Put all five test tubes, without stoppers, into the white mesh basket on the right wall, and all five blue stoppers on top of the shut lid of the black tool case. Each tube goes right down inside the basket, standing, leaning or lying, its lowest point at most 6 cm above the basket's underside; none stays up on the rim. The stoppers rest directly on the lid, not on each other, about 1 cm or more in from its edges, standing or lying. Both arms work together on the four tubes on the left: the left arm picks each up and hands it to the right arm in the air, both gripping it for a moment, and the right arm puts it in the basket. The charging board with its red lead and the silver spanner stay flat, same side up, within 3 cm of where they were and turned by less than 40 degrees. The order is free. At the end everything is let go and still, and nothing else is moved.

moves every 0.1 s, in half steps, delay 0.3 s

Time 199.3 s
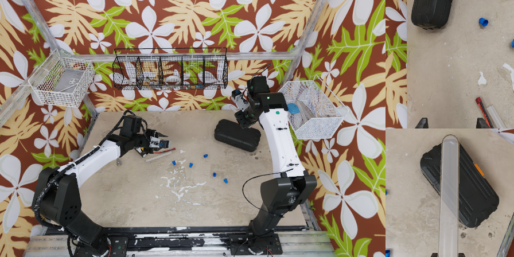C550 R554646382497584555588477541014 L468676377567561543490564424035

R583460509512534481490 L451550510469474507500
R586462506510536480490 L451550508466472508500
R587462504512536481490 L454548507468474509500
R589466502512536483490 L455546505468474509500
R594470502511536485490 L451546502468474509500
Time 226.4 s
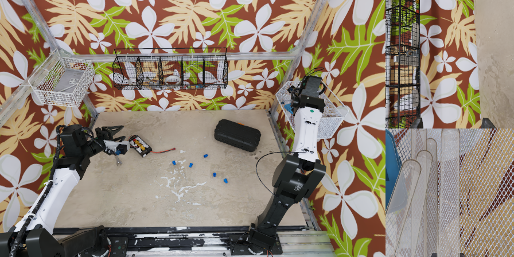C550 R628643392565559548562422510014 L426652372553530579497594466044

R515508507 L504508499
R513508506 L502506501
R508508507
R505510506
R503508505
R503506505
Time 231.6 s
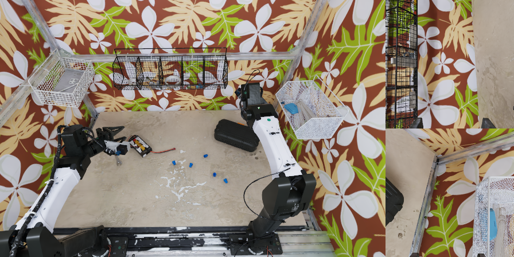C550 R572642394547555569564425516043 L427653372554531579497594465044

R443514468504502526500
R440518465503504530500
R424524460502502534500
R442514465502502528500
R445516460500504527500
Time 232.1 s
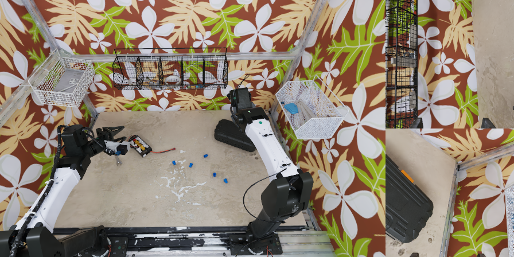C550 R560649392539560570574434515043 L427653372554531579497594465044

R444518458499506529500
R429528451496506532500
R446518456496504526500
R450518453496506526500
R449522449494508527500
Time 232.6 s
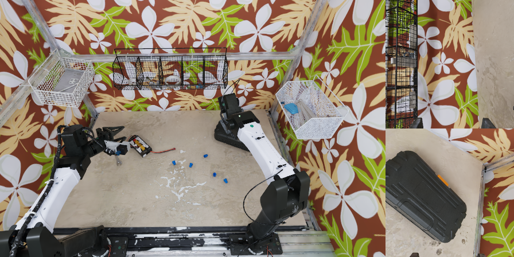C550 R547655388529566570583447516043 L427653372554531579497594465044

R437528441493508531500
R453516450495508524500
R456516447492510525500
R455518442492512525500
R443528432489510528500
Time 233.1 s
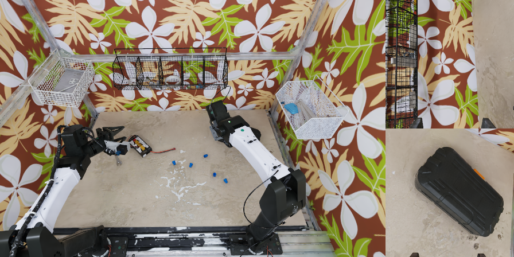C550 R534663382519572567591461516043 L427653372554531579497594465044

R461520442491508522500
R464516441489510522500
R463516436489514522500
R452524425486514525500
R467518436488512519500
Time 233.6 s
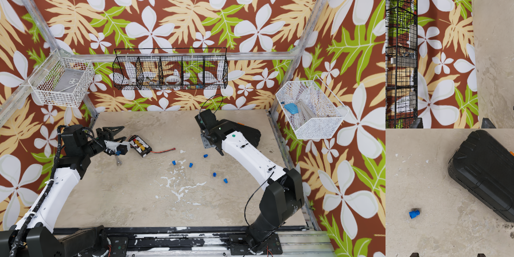C550 R524669375511578562596474515043 L427653372554531578497594465044

R474518434486514517500
R475514432486514517500
R470518426486514517500
R480514435487512515500
R490508445490512512500
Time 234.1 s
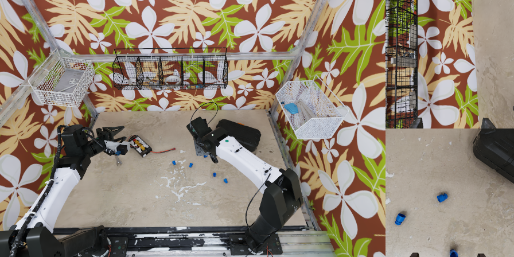C550 R514675366505583556599487511043 L427653372554531578497594465044

R494504450491512510500
R494502452491510508500
R497500455492508506500
R502500461493508504500
R505498464493506502500
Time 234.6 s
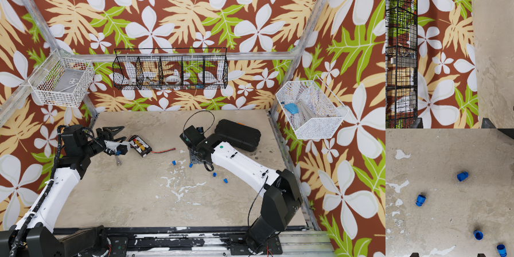C550 R508680358501587550600495506043 L427653372554531578497594465044

R507498464493506502500
R507498464493506502500
R505500462494506500500
R508496467496504501500
R511494472
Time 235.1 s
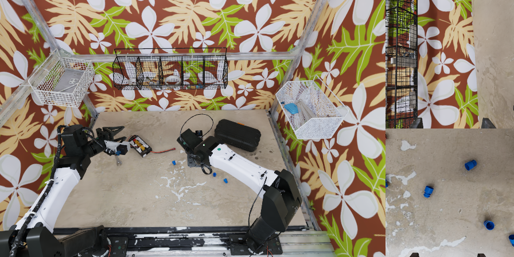C550 R506681354500588547600499503043 L427653372554531578497594465044

R515492477
R512488481
R512488481
R512488481
R512488481
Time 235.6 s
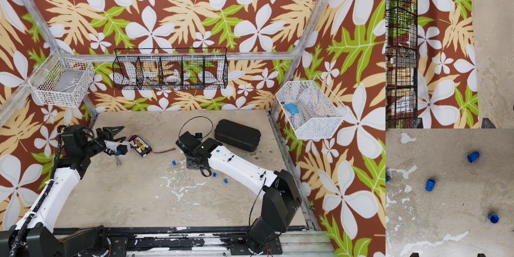C550 R505682352499589546600500501043 L427653372554531578497594465044

R512488481
R512488481
R511490485
R509494490
R508502494
R505504497
R504502499
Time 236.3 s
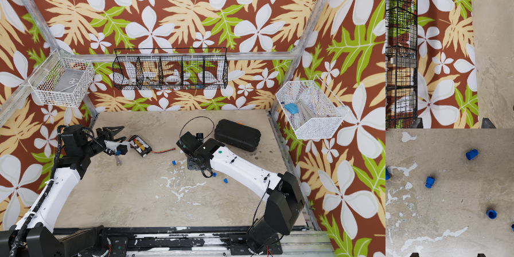C550 R506681350499589546600501501043 L427653372554531578497594465044

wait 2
R490520520499512498506
R479538540498524499506
R468558555499532498500
R465568567501536498500
R469560566504536499500
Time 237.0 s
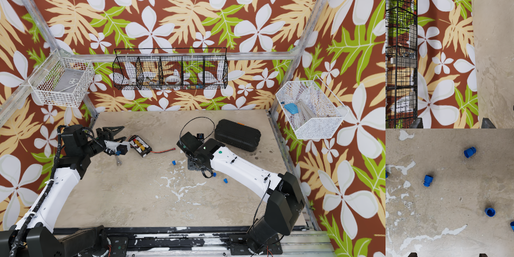C550 R506682350500589545600501498047 L427653372554531578497594465044

R473556567508536502500
R475560568510536503500
R478562564510536501500
R484570558508530500500
R491568550506522500500
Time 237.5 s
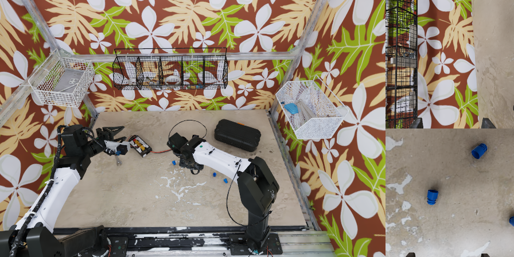C550 R499695358509591540598499480049 L427653372554531578497594465044

R495556542506516500500
R498550535506510500500
R499548529504506499500
R503546524503504497500
R507542519501504496500
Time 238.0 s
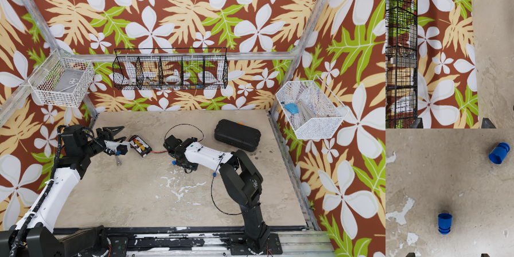C550 R495707364513591540595501468049 L427653372554531578497594465044

R508544515
R509542511
R509542511
R512542510497502495500
R509542511
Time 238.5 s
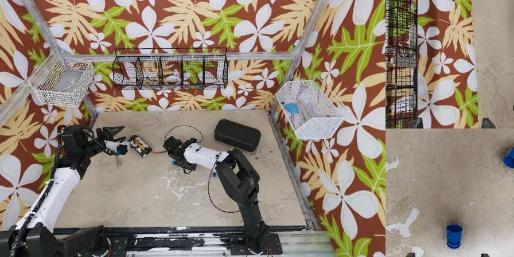C550 R494711367512590541594503467049 L427653372554531578497594465044

R510542509
R510540509
R510536507497500495500
R510530507497500495500
R511528505497500495500
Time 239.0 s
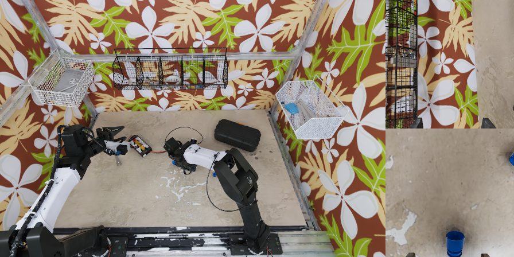C550 R494714367512590541594503466049 L427653372554531578497594465044

R511528505497500495500
R511528505498500493500
R511526505496500493500
R511524505496500493500
R509524505497500495500
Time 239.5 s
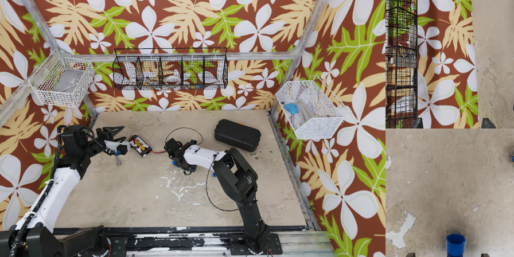C550 R494715367512590541594503466049 L427653372554531578497594465044

R508524507
R508524507
R509524505497500495500
R509522505497500495500
R509522505497500495500
R509522505497500495500
R508522507497500495500
R509520505497500495500
R507516504
R503508503
R503508503
R503508503
R503508503
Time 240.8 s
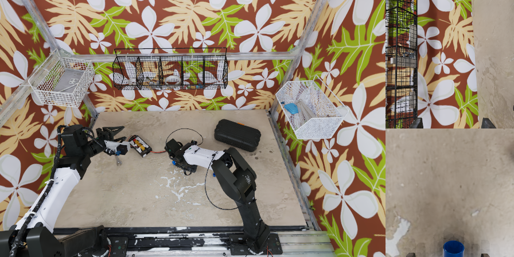C550 R494717368513590541594502466049 L427653372554531578497594465044

R503508503
R503508503
R503506503
R503504503
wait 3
R501498502501500498460
R501498502501500498460
R501498502501500498470
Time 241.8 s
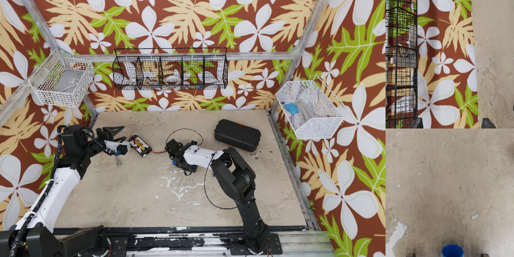C550 R495718368513591540594501466049 L427653372554531578497594465044

R501498502501500498486
R501498502501500498486
R501498502501500498486
R502462501
R504426499
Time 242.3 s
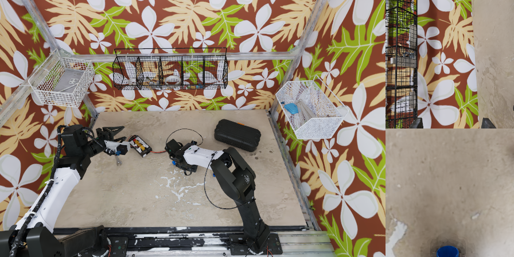C550 R495718368513591540594501467014 L427653372554531578497594465044

R510384503
R515356505
R540368519499498502490
R560394529498496501490
R576430532492496500490
R574458531489492501490
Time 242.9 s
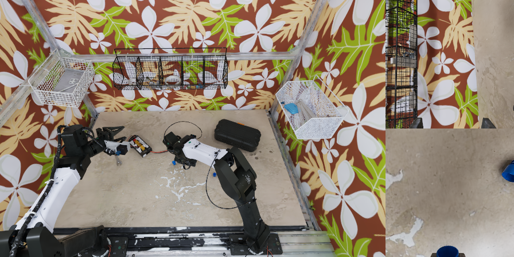C550 R494706371514591540594500467014 L427653372554531578497594465044

R563466532490488505490
R558470535493486508490
R533470523497486510490
R532470525499486510490
R539468529501486511490
